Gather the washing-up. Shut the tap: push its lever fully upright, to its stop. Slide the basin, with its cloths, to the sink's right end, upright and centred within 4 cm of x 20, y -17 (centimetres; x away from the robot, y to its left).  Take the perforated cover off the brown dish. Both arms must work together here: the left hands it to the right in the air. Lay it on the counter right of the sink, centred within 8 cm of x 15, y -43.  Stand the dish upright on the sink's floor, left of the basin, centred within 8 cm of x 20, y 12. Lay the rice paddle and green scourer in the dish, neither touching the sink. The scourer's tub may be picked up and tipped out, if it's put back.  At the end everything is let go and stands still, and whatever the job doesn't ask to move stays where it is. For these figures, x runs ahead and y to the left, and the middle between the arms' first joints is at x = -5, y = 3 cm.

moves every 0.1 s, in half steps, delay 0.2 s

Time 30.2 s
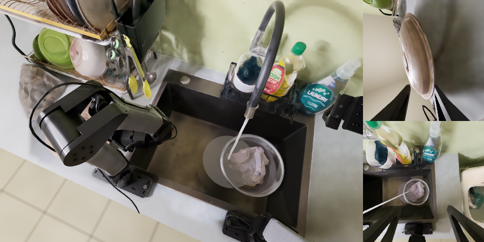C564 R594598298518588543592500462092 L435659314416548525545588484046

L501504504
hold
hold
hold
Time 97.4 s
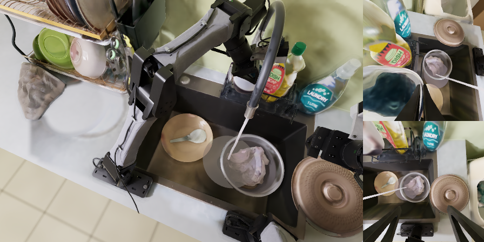C564 R590615288516589542593501462092 L559622343558577472475484404007

L458480447477492508494
L444460450487492505494
L436448457492492503494
L447454470496494499494
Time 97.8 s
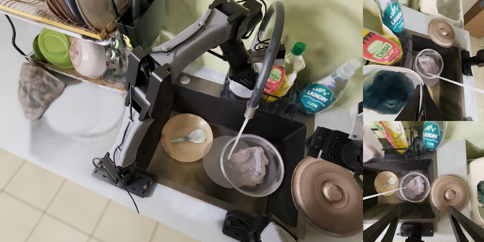C564 R590615288516589542593501462092 L554622336555576465479472406007

L460464483497494499494
L476486492496496499494
L488500496494496502494
L493502498494498502494
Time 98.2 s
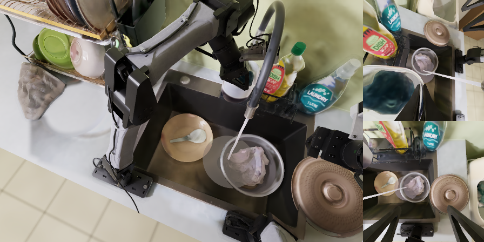C564 R590615288516589542593501462092 L547615332556576467481473406007

L496500499
L496500499
hold
hold
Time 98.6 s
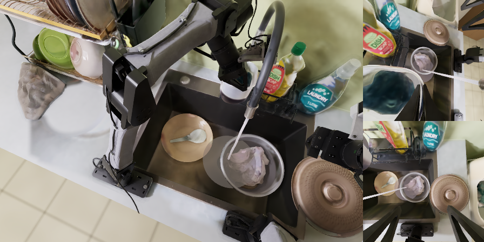C564 R590615288516589542593501462092 L547615332555576466481472406007

hold
hold
hold
hold
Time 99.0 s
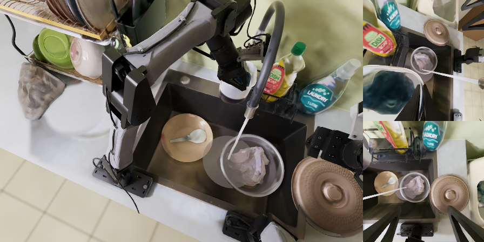C564 R590615288516589542593501462092 L546615332556576466482471406007

hold
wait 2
L478500497502498499494
L457498494504496501494
L411502490514494503494
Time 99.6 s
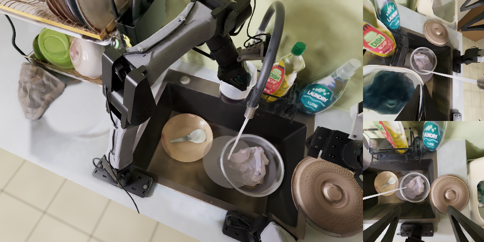C564 R590615288516589542593501462092 L546615332555576465482470406007

L382498492527494503494
L381542505538500512494
L398586524547506519494
L428636541549512531494
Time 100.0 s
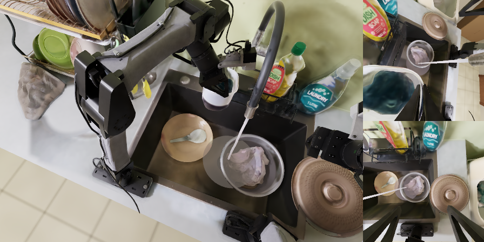C564 R590615288516589542593501462092 L525618326553580470490472405007

L445660554552514539494
L454658561557520545494
L457648562561526550494
L461632557561534557495
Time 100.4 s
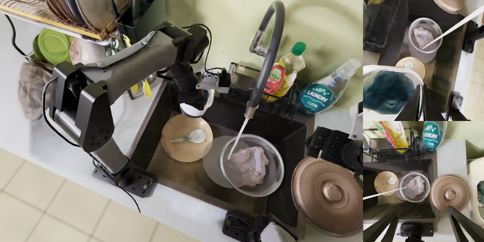C564 R590615288516589542593501462092 L514642328533592480489483402007

L461628552557536564495
L458622549553536570495
L455612546552536573494
L450592544550536573494
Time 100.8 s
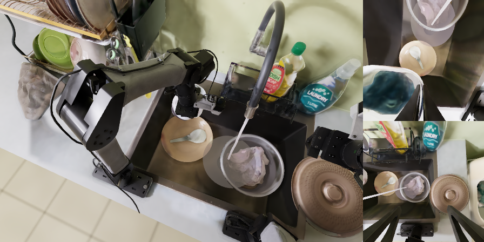C564 R590615288516589542593501462092 L509658330508600495477497403007

L450578544550536573494
L447564542551536575494
L447554541551538577494
L444540539551538577494
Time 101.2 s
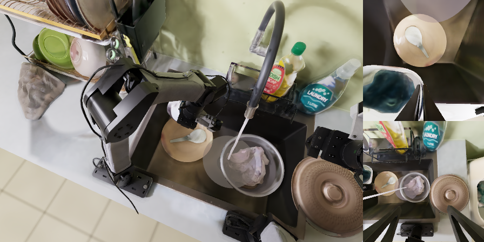C564 R590615288516589542593501462092 L504672331477597513460503408007

L446528539551538577494
L447518541551536575494
L450510539551536575494
L451504535550536573494
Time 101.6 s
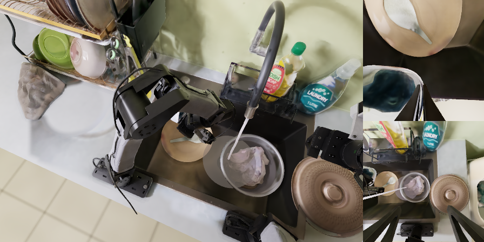C564 R590615288516589542593501462092 L499679333453581535444503417007

L454496532547536572494
L458490530545538571494
L461484529544538569494
L469480526542538568494
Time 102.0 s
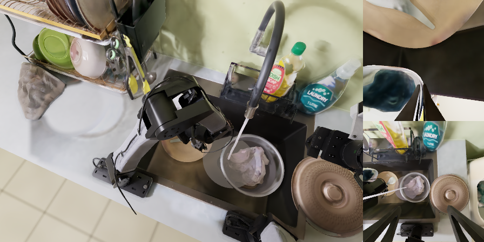C564 R590615288516589542593501462092 L493685335439556555433499426007

L477478525538540565494
L482472528538540565494
L485468529536542566494
L487468528535542566494
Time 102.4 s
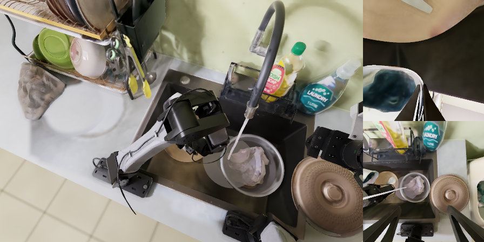C564 R590615288516589542593501462092 L491687335436537567426495433007

L490468525531544568494
L495466521524540560495
L500466519516536551495
L510466516508530540495
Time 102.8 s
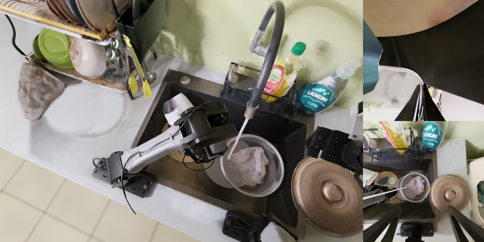C564 R590615288516589542593501462092 L487688337438512578421489439007

L516474515503526533495
L517480513499522526495
L515488512496520525494
L512490510494518525495
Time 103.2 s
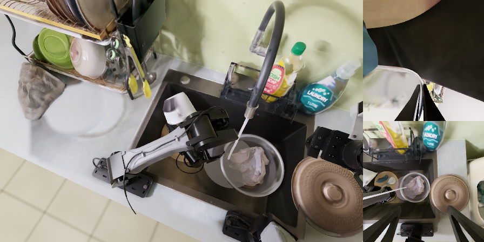C564 R590615288516589542593501462092 L487685338442503581419487442007

L512492509494518525495
L509492507494516524495
L508494505496512518495
L508492504496508512495
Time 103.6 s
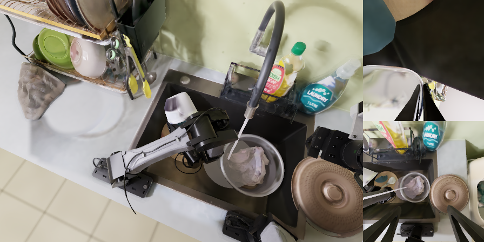C564 R590615288516589542593501462092 L487685339445500584418482446007

L504494501497504510495
L502494499498500507495
L500494500498498505495
L497494499498498505495
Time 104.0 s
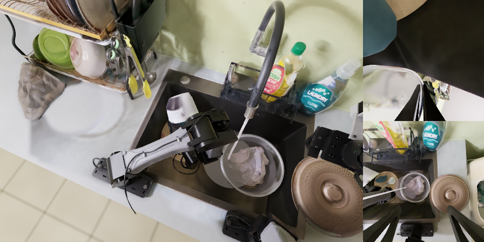C564 R590615288516589542593501462092 L488684340449499586416479450007

L497494499498498505495
L497494499
L497494499
L497494499
L497494499
L497494499
L497494499
L500494500
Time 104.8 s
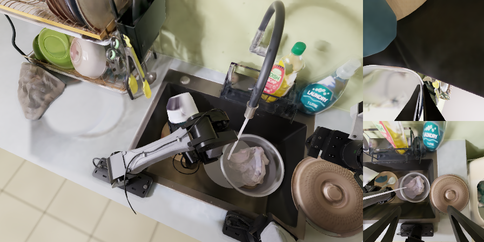C564 R590615288516589542593501462092 L488684340449499586416479450007

L500496500
L502496499
L500496500
L500496500
L502494499495494493495
L504492499491490486495
L509488495483478464495
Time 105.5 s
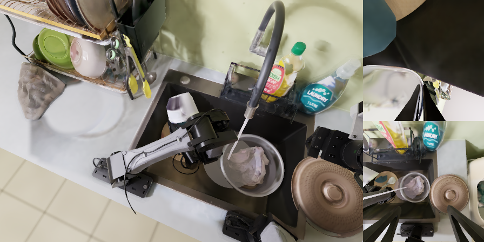C564 R590615288516589542593501462092 L488683339448499586417474450007

L513498495480468439495
L521512494476462422495
L526526495470460417495
L532534495468460416495
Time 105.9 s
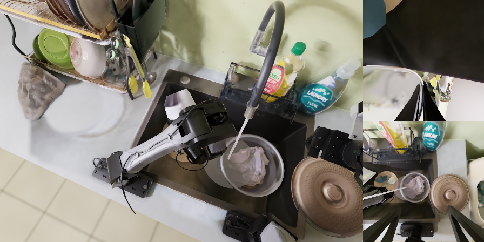C564 R590615288516589542593501462092 L488676338437518575423481440007

L541534496467462414495
L550534497468462412495
L553534494465462409495
L556536490462460407495
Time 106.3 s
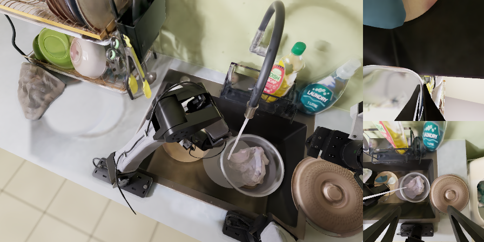C564 R590615288516589542593501462092 L491672337436548560430495429007

L561538486460460406495
L569532486457460405495
L575526484455460404495
L585504493461462404494
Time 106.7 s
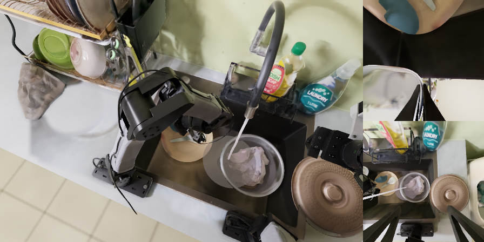C564 R590615288516589542593501462092 L493670335448577536445501417007

L592480501467464403494
L601454510475466403494
L609432518479468401494
L615404524484468402494
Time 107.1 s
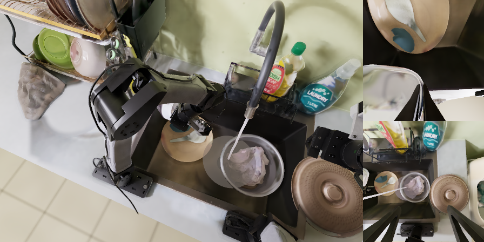C564 R590615288516589542593501462092 L495668331469595509463497407007

L619384529484468402494
L622360526482470404494
L622342520481472405494
L620324514479476412494
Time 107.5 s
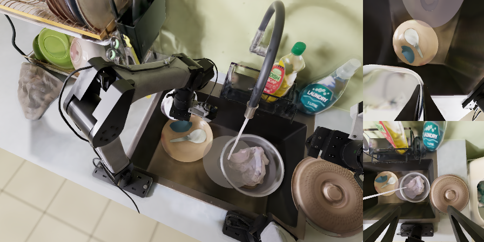C564 R590615288516589542593501462092 L503655330504600491479492403007

L617312507477480419494
L629314504478484427494
L637324502476488432494
L660378508474494446494
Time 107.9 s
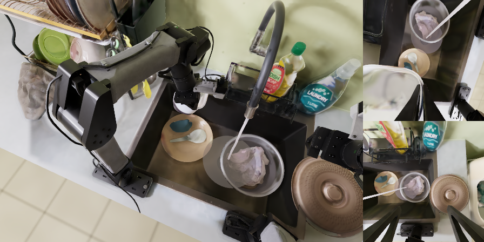C564 R590615288516589542593501462092 L515630328535591479486483402007

L683432513474500458494
L680484520480504469494
L664506530490502472494
L627504539500498470494
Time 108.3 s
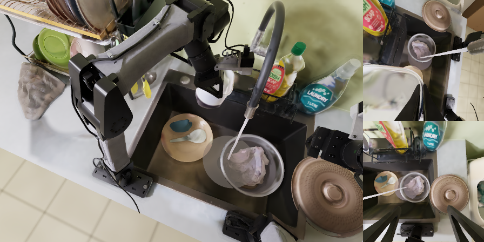C564 R590615288516589542593501462092 L537619326545581463484467407007

L604494541508498469494
L585482542511498466494
L579476542515498465494
L571476538515498465494
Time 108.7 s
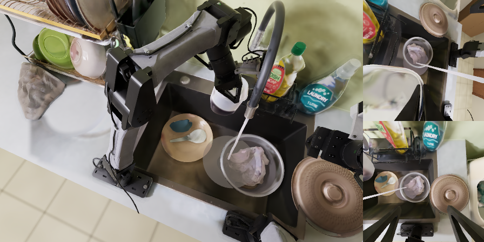C564 R590615288516589542593501462092 L543622326544580460485462409007

L569478539516498467494
L569478539516500467494
L569478539516500467494
L567480539518500466494
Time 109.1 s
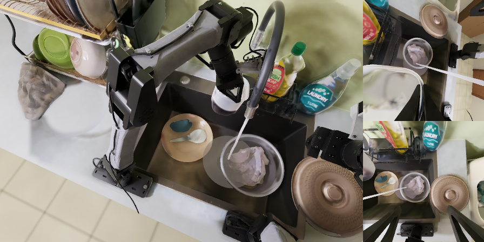C564 R590615288516589542593501462092 L544622326545579459485461409007

L559484538517500470494
L549486535518500474494
L541488532518500479494
L534490528517500481494
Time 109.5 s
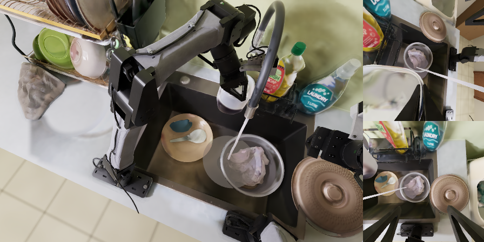C564 R590615288516589542593501462092 L547621327550577460484463409007

L526492525514500484494
L520494520511500490494
L514496514508500493494
L508498510505500496494
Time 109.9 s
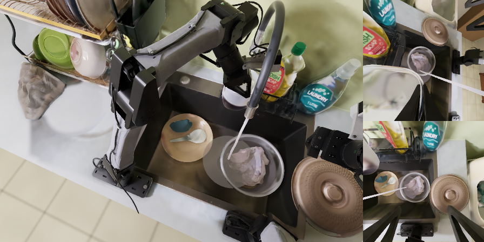C564 R590615288516589542593501462092 L551620330554575464481468407007

L502498506
L501500502
hold
hold
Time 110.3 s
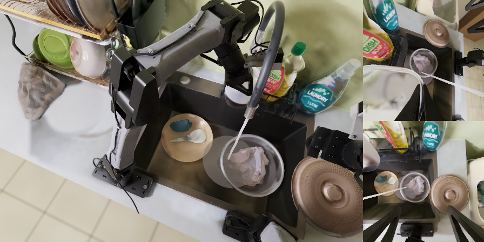C564 R590615288516589542593501462092 L552619331556575465481470406007

hold
L504502511
L510504522
L514508533
L512514534
L507518536498502505494
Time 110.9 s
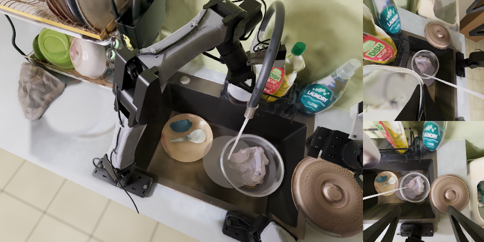C564 R590615288516589542593501462092 L556619334558574466480473406007

L498518537500502506494
L493520534502502506494
L493522532504504505494
L491524529506504504494
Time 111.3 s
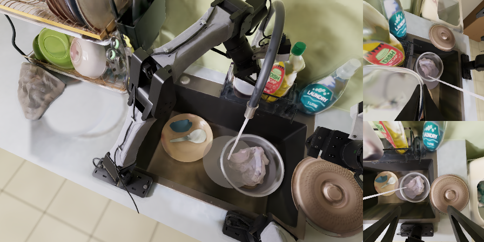C564 R590615288516589542593501462092 L560621341559574468479475405007

L491524527506504504494
L485520516502502506494
L485514512502502506494
L484518508506504504494
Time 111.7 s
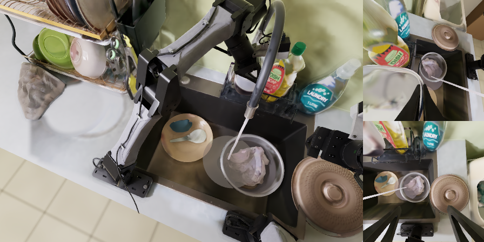C564 R590615288516589542593501462092 L561622344559574468478477405007

L484524510511506502494
L485534512516510503494
L487530517523512498494
L492510520527512492494
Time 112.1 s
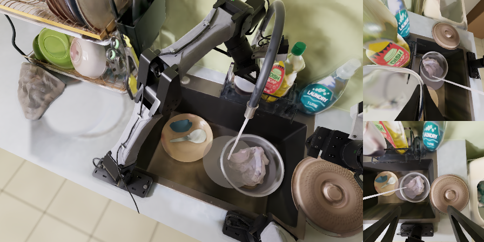C564 R590615288516589542593501462092 L561627344557575467476476406007

L490512520527512492494
L492508520521508494494
L492502518518504498494
L489498517515502499494
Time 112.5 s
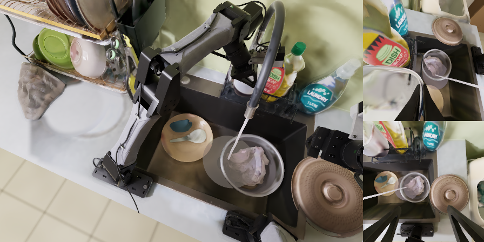C564 R590615288516589542593501462092 L561629345558575468470484406007

L488498513513500500494
L487496511511500500494
L486494509509500501494
L488494507507500502494
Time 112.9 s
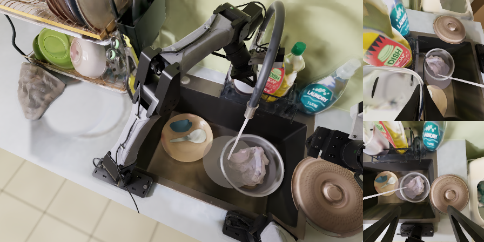C564 R590615288516589542593501462092 L561630346558576470469487406007

L488492507
L491490503
L492490503
L495490498
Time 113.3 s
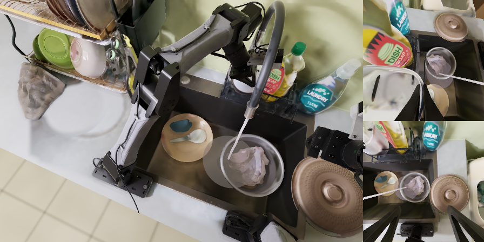C564 R590615288516589542593501462092 L560631347557577473469490406007

L496490495
L498492494
L498494494
L498498494
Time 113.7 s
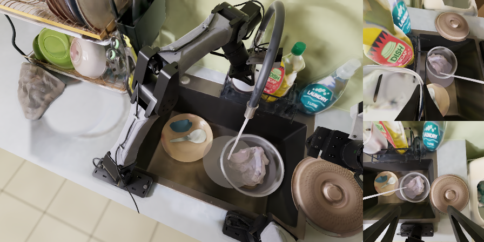C564 R590615288516589542593501462092 L560630348558577474469491405007

L499502496
L499502496
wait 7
L500508500499502498494
L500516500501504497494
L502522499503506497494
L503524503507508495494
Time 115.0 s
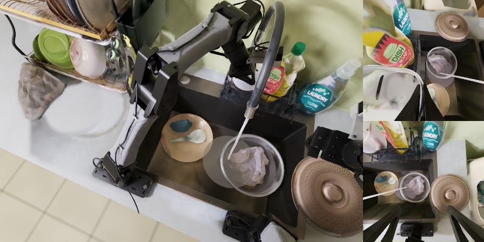C564 R590615288516589542593501462092 L560630347557577473468490406007

L505518507508506497494
L505518509506504498494
L505518509506502498528
L505518509506502498529
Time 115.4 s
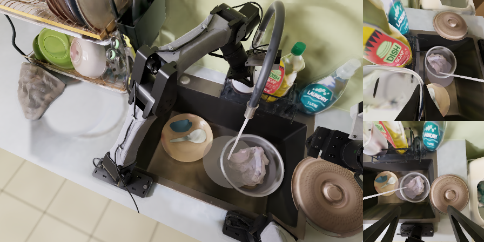C564 R590615288516589542593501462092 L559631346557577472467491406010

L506516511506502498521
L509506514507502495500
L509504514507502495500
L508504510505502496500
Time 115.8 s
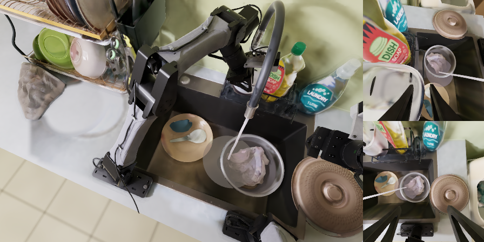C564 R590615288516589542593501462092 L559632346557577472466491406034

L501490508
L496476506
L476450509
L454432508
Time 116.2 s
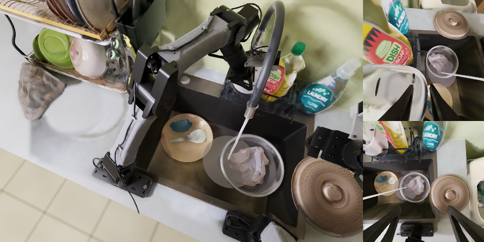C564 R590615288516589542593501462092 L560629348560576475465496406034

L411436500495486508507
L378442491490472512507
L360448476490452512514
L364434477496436508511
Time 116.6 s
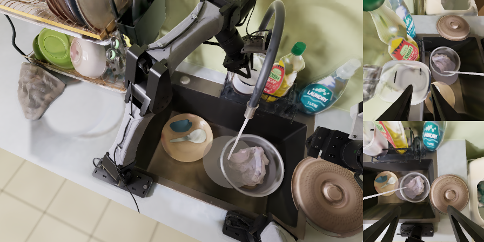C564 R590615288516589542593501462092 L550621352561577479470497405040

L378438480502426506517
L394446494505420502512
L407466506501422504514
L412478510499424504509
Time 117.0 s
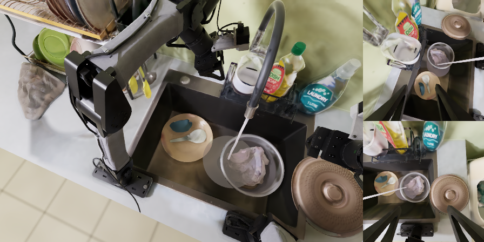C564 R590615288516589542593501462092 L525610345561579501505497400064

L435484515499438504508
L452490513499452503500
L476494515499468503500
L486500516498478501500
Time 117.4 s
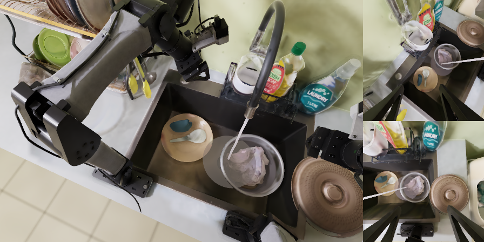C564 R590615288516589542593501462092 L515607345557580518531498405073

L494502513498486501500
L497500510500490500500
L499500509500492500500
L498500507500492500500
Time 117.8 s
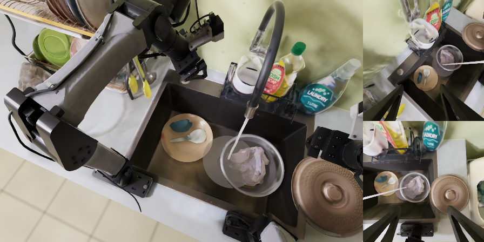C564 R590615288516589542593501462092 L514607346556580520536498407073

L500500506500494500500
hold
hold
hold
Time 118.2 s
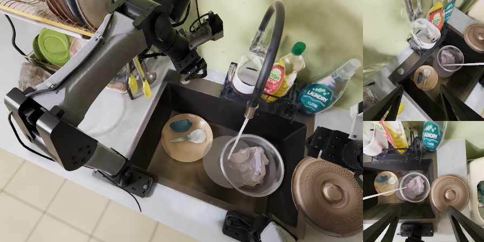C564 R590615288516589542593501462092 L514607347555581521539498408073

hold
hold
hold
hold
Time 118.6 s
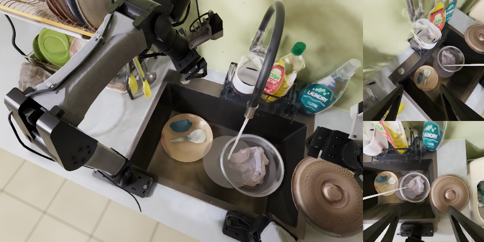C564 R590615288516589542593501462092 L514607347555580522539498408073

hold
hold
hold
hold
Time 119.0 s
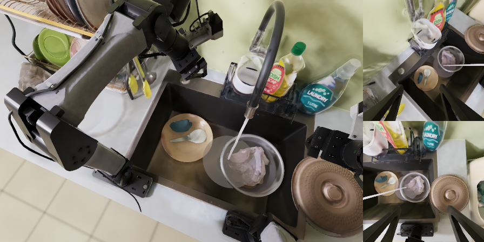C564 R590615288516589542593501462092 L514607347555580522539498408073

hold
hold
hold
hold
